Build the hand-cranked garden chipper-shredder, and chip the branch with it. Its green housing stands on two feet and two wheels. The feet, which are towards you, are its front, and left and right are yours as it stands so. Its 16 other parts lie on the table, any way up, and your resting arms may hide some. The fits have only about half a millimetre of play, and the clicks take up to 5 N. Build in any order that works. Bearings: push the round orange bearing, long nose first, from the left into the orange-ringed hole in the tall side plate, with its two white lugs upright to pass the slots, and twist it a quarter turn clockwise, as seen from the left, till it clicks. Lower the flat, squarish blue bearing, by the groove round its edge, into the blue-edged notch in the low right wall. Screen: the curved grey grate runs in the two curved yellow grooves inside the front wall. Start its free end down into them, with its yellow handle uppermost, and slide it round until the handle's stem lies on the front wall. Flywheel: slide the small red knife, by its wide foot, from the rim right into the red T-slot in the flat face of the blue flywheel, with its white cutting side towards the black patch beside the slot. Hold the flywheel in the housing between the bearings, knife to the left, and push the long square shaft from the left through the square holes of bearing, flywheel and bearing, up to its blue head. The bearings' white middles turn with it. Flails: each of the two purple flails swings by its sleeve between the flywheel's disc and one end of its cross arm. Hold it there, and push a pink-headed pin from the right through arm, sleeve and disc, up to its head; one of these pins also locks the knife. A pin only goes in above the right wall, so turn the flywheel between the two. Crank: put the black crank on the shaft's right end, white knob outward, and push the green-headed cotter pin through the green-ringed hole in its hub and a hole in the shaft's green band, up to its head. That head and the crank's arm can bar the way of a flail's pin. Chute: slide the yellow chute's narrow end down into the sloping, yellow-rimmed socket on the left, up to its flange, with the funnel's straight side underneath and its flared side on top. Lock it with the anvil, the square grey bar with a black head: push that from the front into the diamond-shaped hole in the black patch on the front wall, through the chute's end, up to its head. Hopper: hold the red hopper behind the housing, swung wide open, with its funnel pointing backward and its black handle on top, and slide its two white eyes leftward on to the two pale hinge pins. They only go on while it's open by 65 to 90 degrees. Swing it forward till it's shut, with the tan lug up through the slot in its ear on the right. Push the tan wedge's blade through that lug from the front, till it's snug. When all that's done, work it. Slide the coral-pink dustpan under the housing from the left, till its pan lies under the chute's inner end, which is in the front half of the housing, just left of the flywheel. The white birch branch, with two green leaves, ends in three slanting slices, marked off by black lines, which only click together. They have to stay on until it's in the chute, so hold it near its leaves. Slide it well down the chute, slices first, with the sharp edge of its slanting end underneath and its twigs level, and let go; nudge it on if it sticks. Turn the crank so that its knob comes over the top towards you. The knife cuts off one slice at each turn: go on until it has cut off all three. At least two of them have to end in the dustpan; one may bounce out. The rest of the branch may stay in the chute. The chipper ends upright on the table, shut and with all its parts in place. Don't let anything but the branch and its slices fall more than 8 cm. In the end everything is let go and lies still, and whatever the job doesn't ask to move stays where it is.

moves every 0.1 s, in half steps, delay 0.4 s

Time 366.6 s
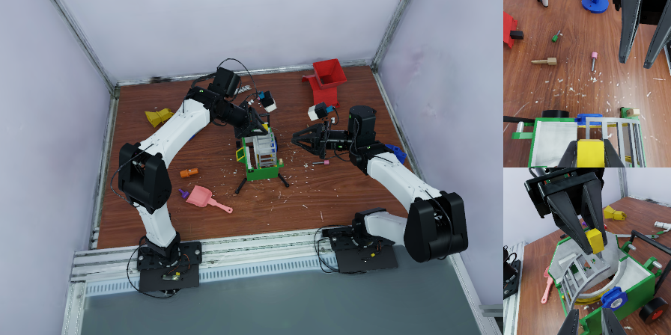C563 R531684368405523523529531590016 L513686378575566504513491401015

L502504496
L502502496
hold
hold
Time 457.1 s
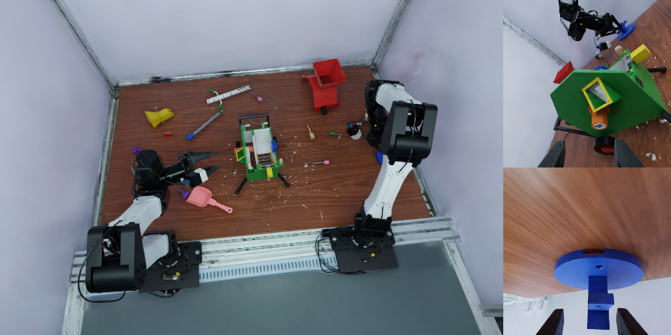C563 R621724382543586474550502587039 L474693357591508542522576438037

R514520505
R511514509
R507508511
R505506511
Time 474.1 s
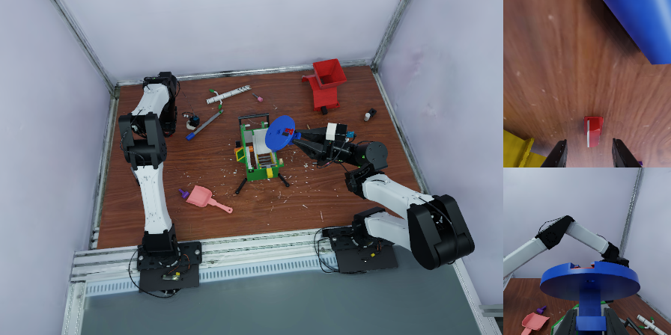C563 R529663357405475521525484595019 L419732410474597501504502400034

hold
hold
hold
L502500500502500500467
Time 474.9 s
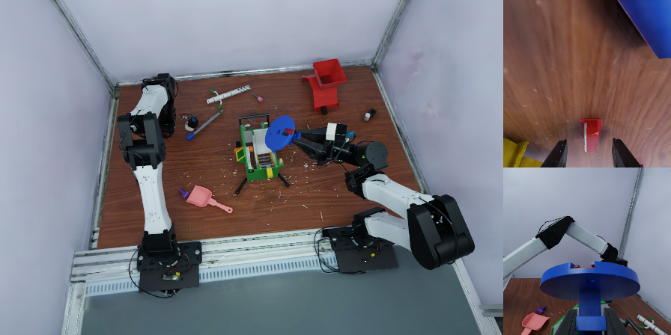C563 R529663357405475521525484595019 L417734409474597500504501400013

L502496498500500500492
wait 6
R491500505510502497490 L500476500
R481502510519506494490 L500454498
R468504517533510491490 L500448498504494496492
R460500522543514488490 L500446502511486493492
R457496530549518486490 L506442501517474486492
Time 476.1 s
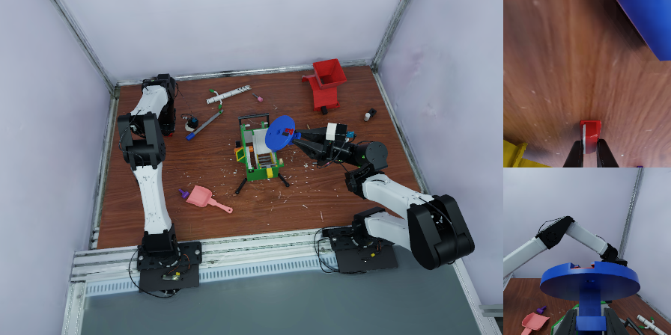C563 R529664357405476521526483595019 L417734409474597500504501400009

R457492532553522487490 L508434499522464482492
R457494534556522485490 L513428491524458476492
R457498534556524485490 L520430484522454474492
R457498536556524485490 L530434479523452470492
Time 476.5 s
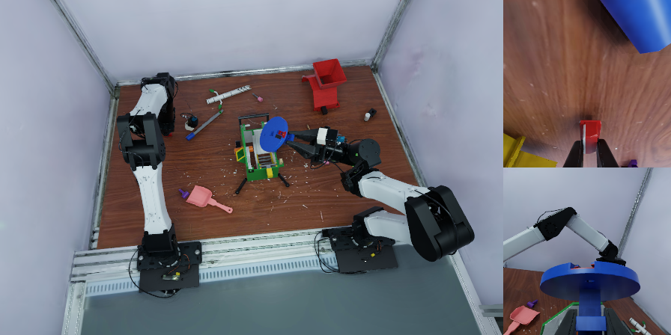C563 R523666359404478520526467591019 L418731408477597500507502400009

R457496534556522485490 L538436477523452468492
R457494534556522485490 L549434470523452466492
R457492532558522485490 L555430473523454464492
R459492528555520487490 L561428471523456464492
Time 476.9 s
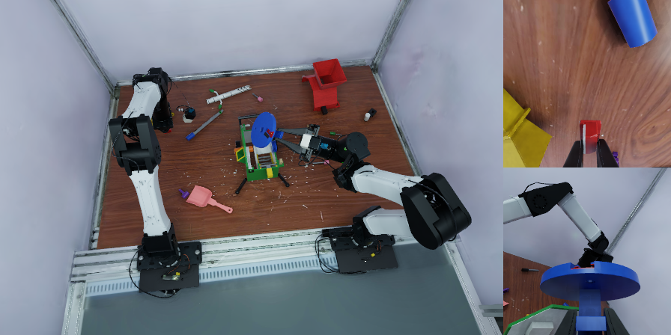C563 R516668362405480522530444577019 L420723406486599505528509404009

R461492527551520487490 L565428470524456462492
R472488522541516492490 L552444481519466470492
R478484516533512495490 L558446481517470469492
R483482514528510497490 L562446480515472469492
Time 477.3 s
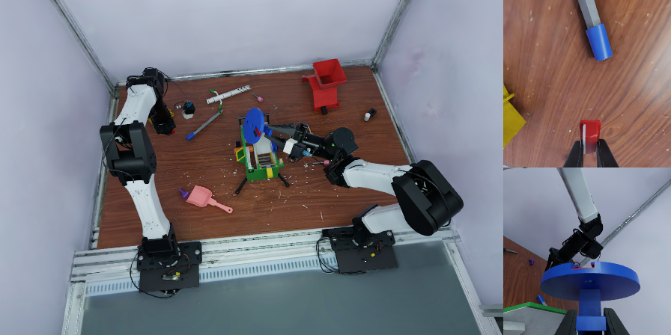C563 R510669366405482525530426560019 L426716398498600509546509412009

R483482511524506496490 L560450475513474469492
R487480507518504500490 L565440472513476467492
R490480503512502501490 L569438470513476467492
R492482501508500501490 L571440466511476467492
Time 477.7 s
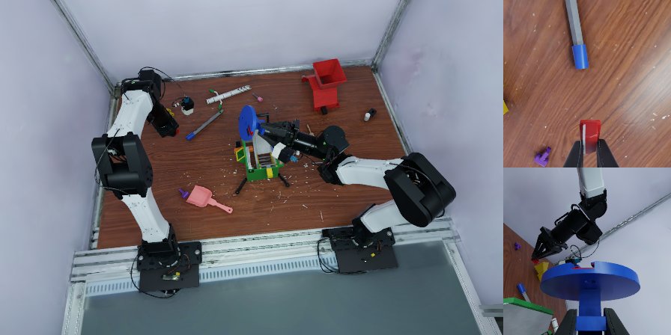C563 R506671370406483528529415543019 L434709391510598516564506423009

R492482501506500503490 L574440463507478465492
R494482501 L574440463505478462492
R494482501 L574442461503480462492
R494484501 L557454473503484470492
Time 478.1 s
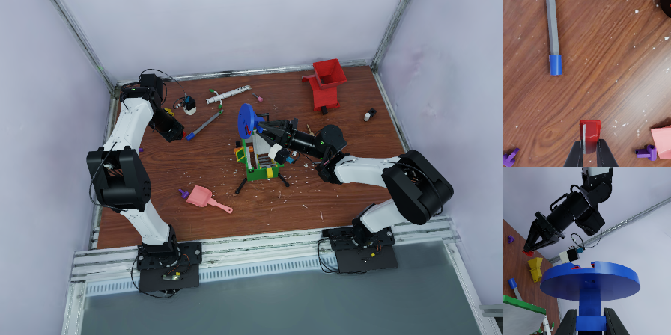C563 R505670370406483529528412538019 L443703384521596520572499431009

R496492500 L559454469501486470492
L561452465499488470492
L572448454497488466492
L557452467499490472492
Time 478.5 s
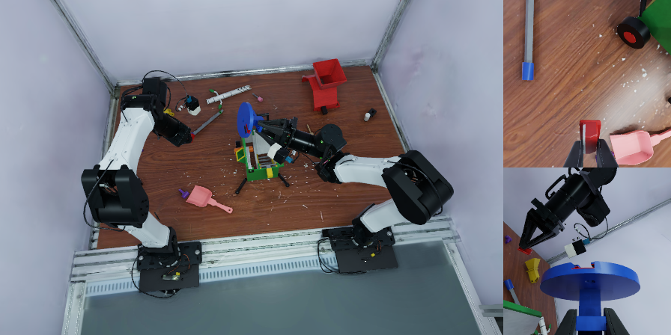C563 R505668371406481529529411536019 L453696377533591524577489437009

L555452465497490472492
L560454463493492469492
L571450452491492465492
L556456463493494471492
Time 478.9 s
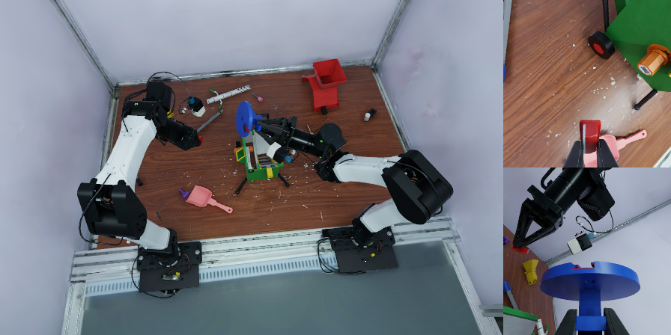C563 R504668371406481529529411536019 L461691370542587524578478442009

L558452463491494469492
L562450461487494467492
L570448454485496465492
L573442450481498462492
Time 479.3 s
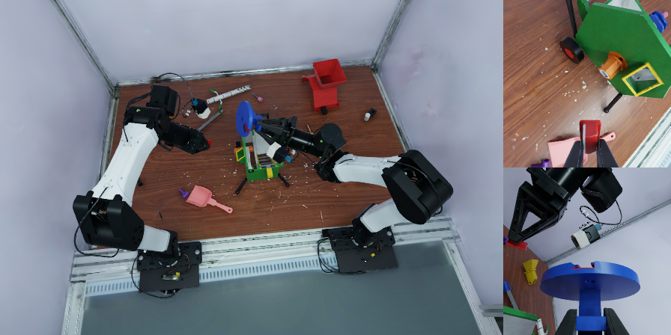C563 R504668371406481529529411536019 L469686363552583522577466445009

L575440451478496460492
L564446460479496464492
L566444462475496464492
L570438464474496459492
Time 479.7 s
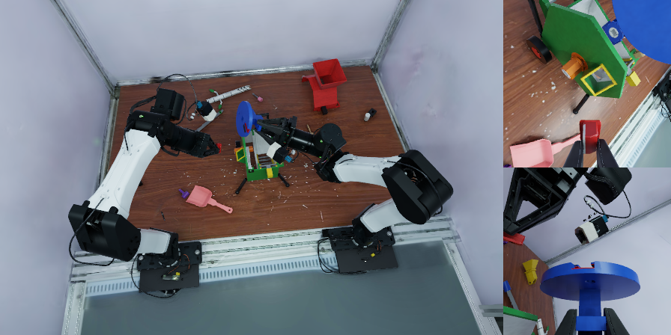C563 R504668371406481529529411536019 L478681357562577517572452450009

L571436468468496457492
L569434474466496457492
L560436485464494457492
L553440493462492458492
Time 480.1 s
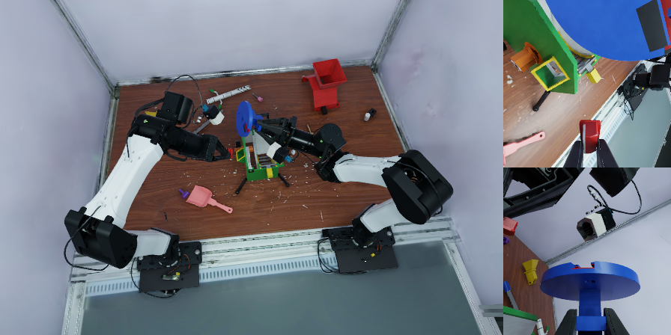C563 R504668371406481529529411536019 L487677350572569507565435460009

L541448508459490460492
L532452519459488462492
L522460528467488467492
L513466533472490471492
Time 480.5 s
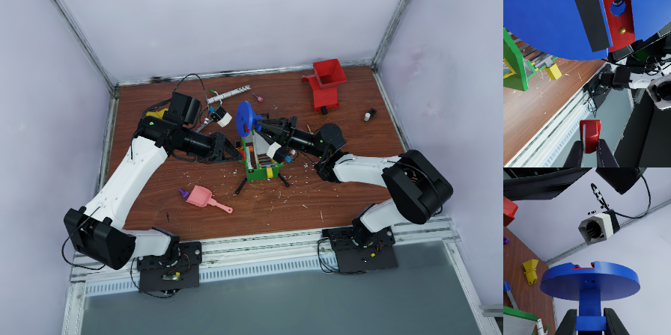C563 R504668371406481529529411536019 L495671346583556499554419478009

L507470535484494478492
L507472533493498485492
L505474529501500490492
L503470528507502491492
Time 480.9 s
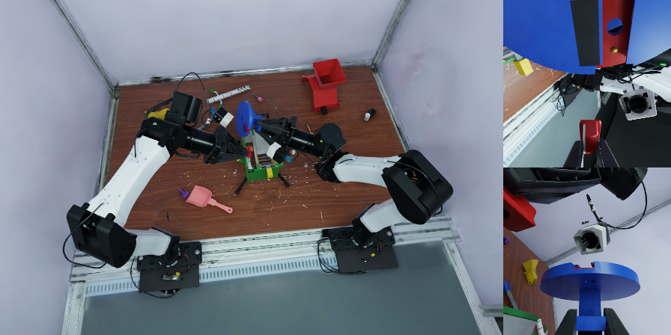C563 R504668371406481529529411536019 L498668347590544495544410499009

L501464528509502491492
L502466524509502491492
L503472516509502493492
L503474510509504493492
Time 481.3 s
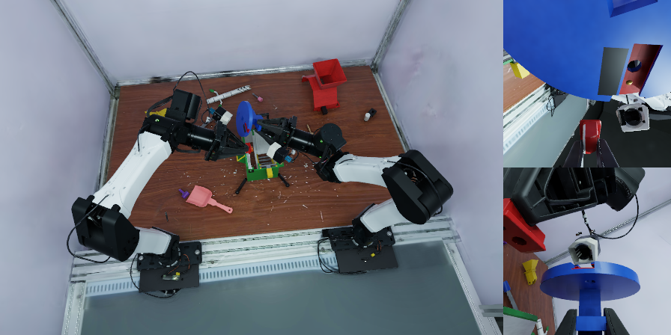C563 R504668371406481529529411536019 L499668351591541494541409506009

L503474510509504493492
L503474510509504493492
L503472510509502493492
L503476508509502493492
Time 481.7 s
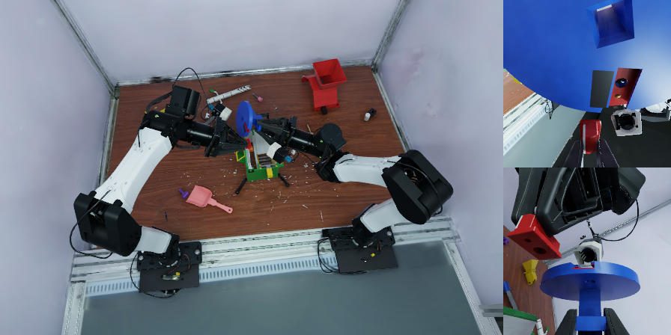C563 R504668371406481529529411536019 L498668353591540495541409506009

L502484504507502495492
L502492504
L502496504
L502498504
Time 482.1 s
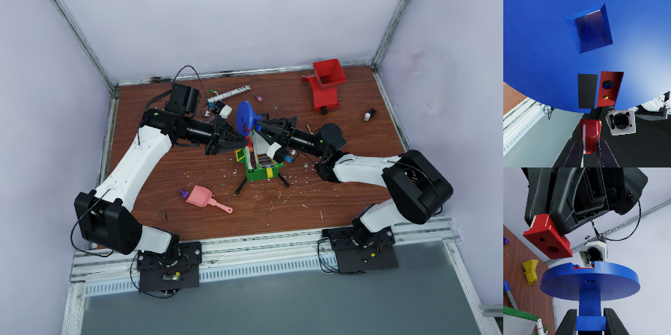C563 R504668370406481529529411536019 L499665353592538495539408504009

hold
hold
hold
hold
